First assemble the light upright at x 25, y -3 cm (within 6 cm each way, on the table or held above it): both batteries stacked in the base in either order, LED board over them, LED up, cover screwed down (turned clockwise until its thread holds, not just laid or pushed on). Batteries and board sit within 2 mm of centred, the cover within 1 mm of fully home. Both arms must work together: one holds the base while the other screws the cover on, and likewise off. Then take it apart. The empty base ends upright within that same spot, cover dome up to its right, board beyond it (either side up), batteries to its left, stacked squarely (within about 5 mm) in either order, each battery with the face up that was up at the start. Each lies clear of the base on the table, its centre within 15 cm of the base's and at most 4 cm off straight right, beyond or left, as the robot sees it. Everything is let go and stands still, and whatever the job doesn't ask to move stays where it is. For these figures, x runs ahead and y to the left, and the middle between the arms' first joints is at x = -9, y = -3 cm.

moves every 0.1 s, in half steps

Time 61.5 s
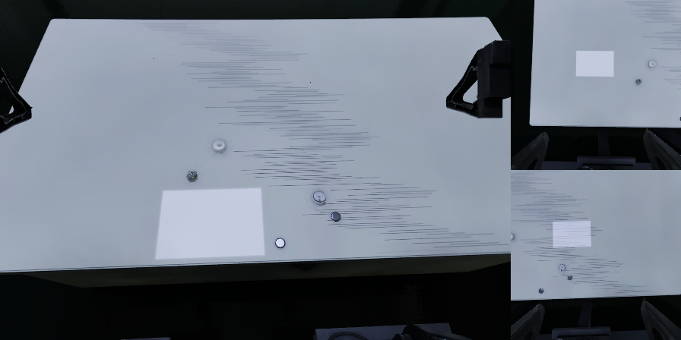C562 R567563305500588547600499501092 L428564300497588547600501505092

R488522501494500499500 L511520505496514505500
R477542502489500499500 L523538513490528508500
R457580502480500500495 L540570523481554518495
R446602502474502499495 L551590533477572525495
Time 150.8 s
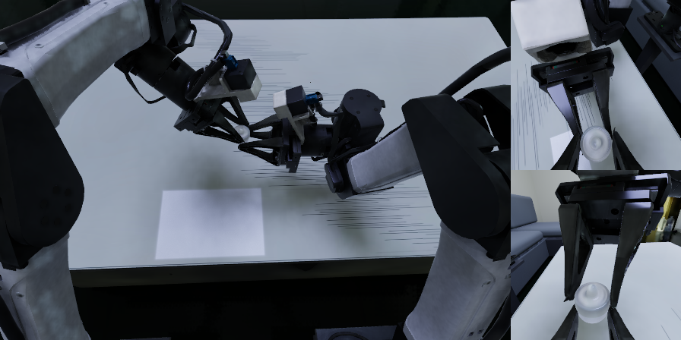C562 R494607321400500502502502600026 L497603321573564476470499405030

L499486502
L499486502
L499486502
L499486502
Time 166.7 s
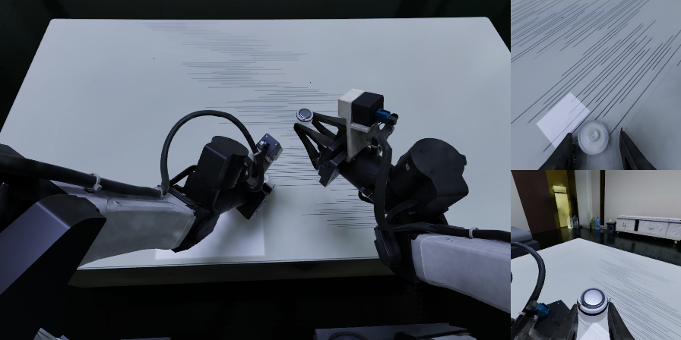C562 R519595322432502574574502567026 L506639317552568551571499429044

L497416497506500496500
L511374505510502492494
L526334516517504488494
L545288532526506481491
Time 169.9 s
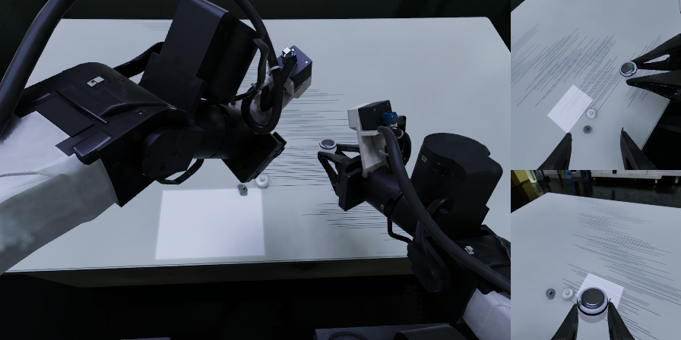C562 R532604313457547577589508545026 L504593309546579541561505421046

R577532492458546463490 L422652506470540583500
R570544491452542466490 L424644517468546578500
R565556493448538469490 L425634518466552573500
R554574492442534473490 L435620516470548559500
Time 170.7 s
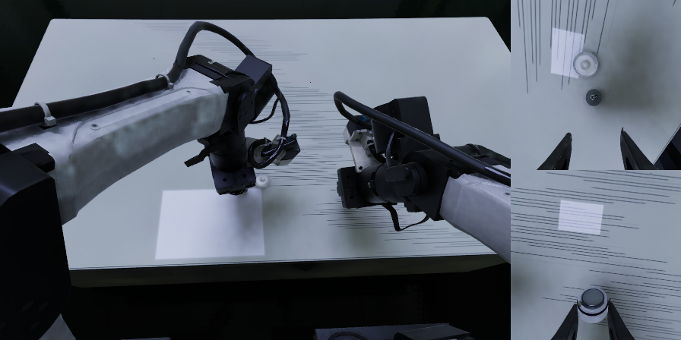C562 R545629307492594533599503516026 L492628311505600502523501403046

R512562499466504488490 L475534502491508514500
R510532502482502492490 L475522502495504511500
R510516502491502491490 L476520500495502511500
R509508500496502494490 L474520499495500511500
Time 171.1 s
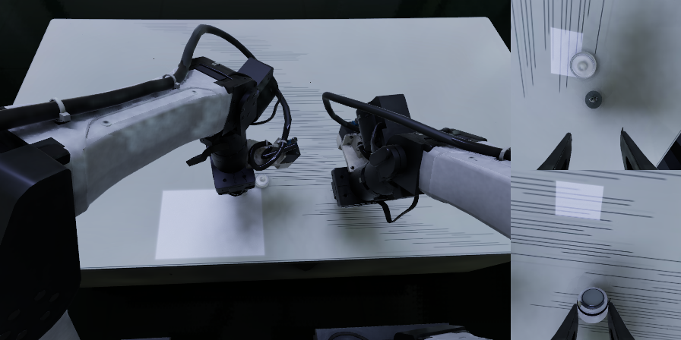C562 R545634307494597524599503515026 L492629311504600502521501402046

R510508498496502494490 L476520500495500511500
R510508498496502494490 L478518499494500508500
R510508498496502494490 L486514498495500506500
R508508497496502494490 L494506499
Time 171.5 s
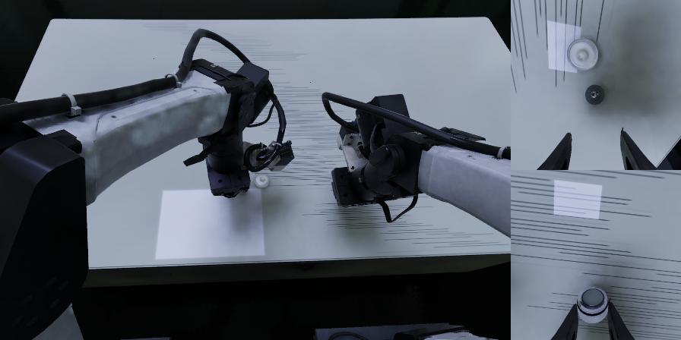C562 R546634307495597523599501515026 L489631311500600499521499402046

R505504498
hold
hold
hold
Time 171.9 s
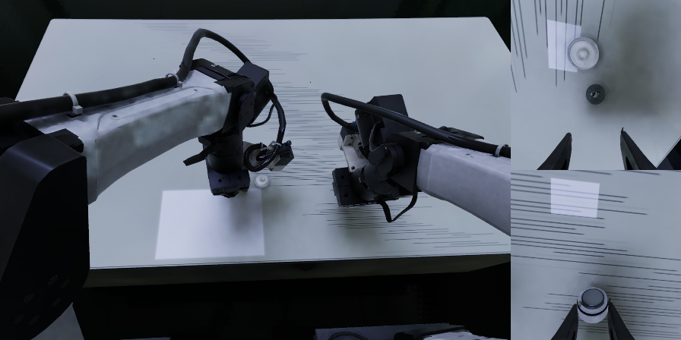C562 R546634307497597522599500514026 L489631311500600499521499402046

hold
hold
L508506502500482500500
L514512502500466500500
L524520505500440500500
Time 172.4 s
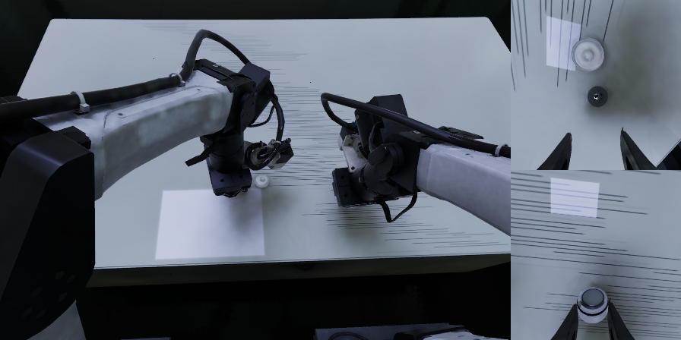C562 R546634307497597522599500514026 L489633312499600498529499404046

L534524507501422498500
L535528505503424499500
L533528504503434499500
L526530501503454499500
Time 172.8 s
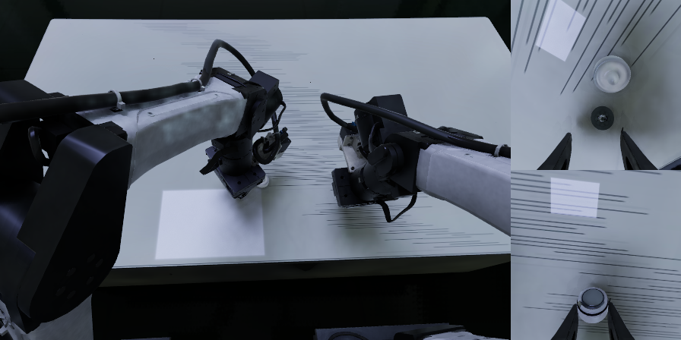C562 R546634307497597522599500514026 L492637312498600497559499419046

L519530502503470499500
L514520498503484499500
L510512493501490498500
L509508491
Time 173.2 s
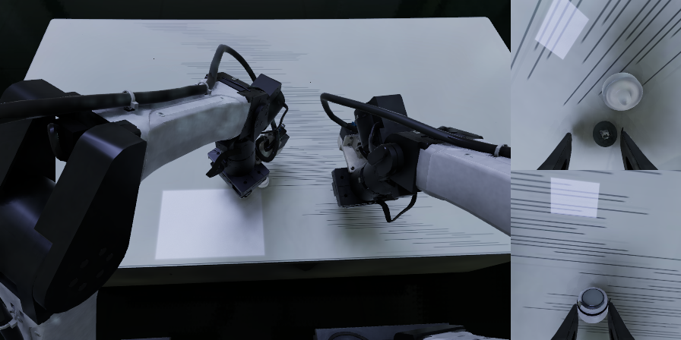C562 R546634307497597522599500514026 L493640314499600499566500425046

L507508490
L505508489
L505508489
L505506489
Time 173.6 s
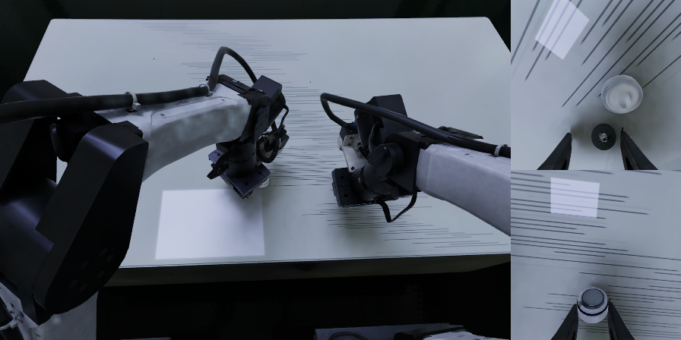C562 R546634307497597522599500514026 L494640313499600499567500426046

L504504491
L502500496
hold
hold
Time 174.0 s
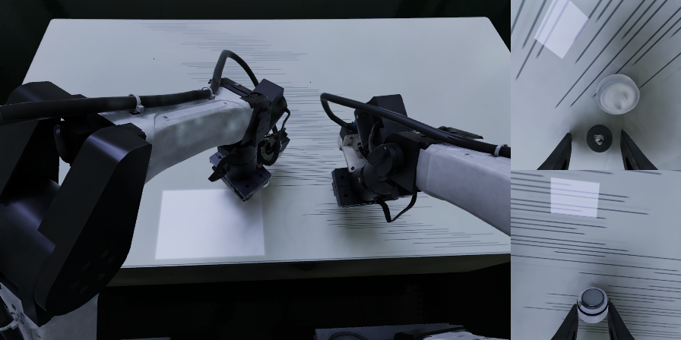C562 R546634307497597522599500514026 L494641312499600499567500426046

hold
L504496500
L508496502
L508496502
L506496501
L505496504
L505496504
L505496504
L505496504
L505496504
L505496504
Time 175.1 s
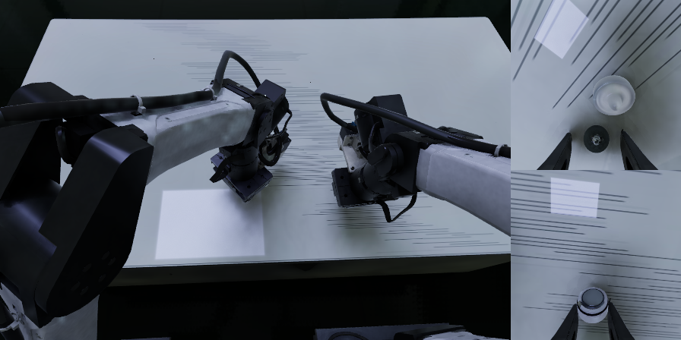C562 R546634307497597522599500514026 L495641312499600499567500426046

L505496504
L503498503
hold
hold
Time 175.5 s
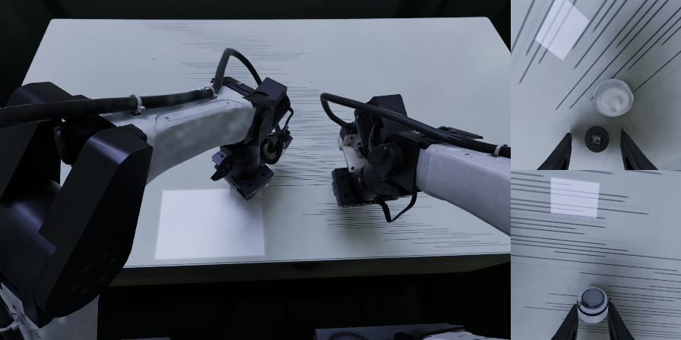C562 R546634307497597522599500514026 L495640313500600500567500426046

hold
L500502500499500502495
L500502500499500502495
L498502499499500502493
L497502497499500502493
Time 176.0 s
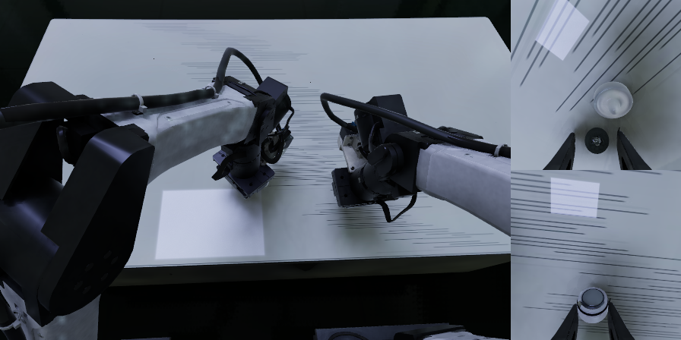C562 R546634307497597522599500514026 L496640313500600500567500426037

L497502497499500502493
L497502497500500500493
L499502497500500500493
L497502497498500499493
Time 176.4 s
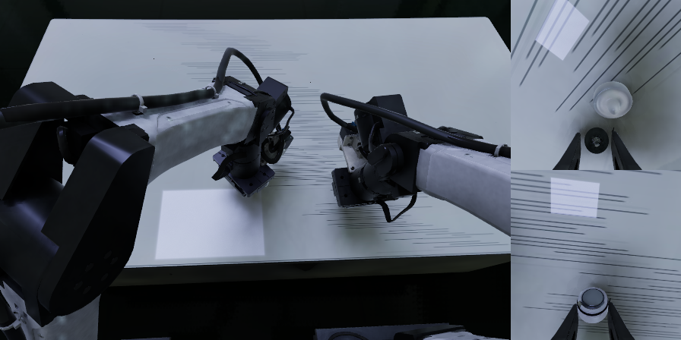C562 R546634307497597522599500514026 L496640313500600500567500426026

L497502497498500499493
L498502499500500500493
L496502498499500502493
L496502498499500502495
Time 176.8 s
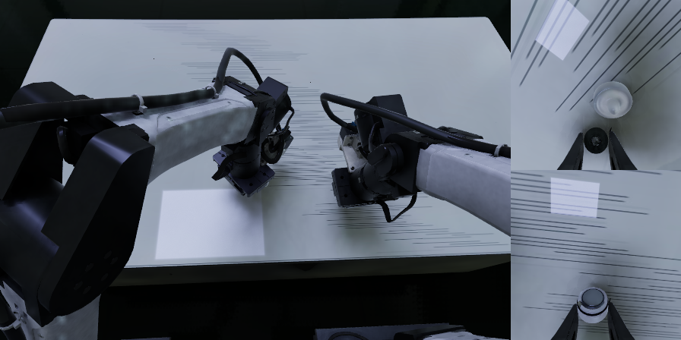C562 R546634307497597522599500514026 L496640313500600500567500426023

L498502499500500500495
L498490499500500500506
L496480498
L494456513500498500500
